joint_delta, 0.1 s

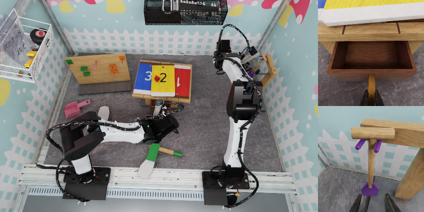R joints 1 130 110 -40 65 59, 518 -444 169, 23 -90 -37, -97 -24 0, 29. L joints -65 102 55 -6 -46 -44, 279 -6 89, 83 -6 -56, -8 -100 0, 8. Camera -139 -19 922, 48 2 -87, 4 -100 0

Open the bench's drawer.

R500500500500500500501 L464480486452488452494
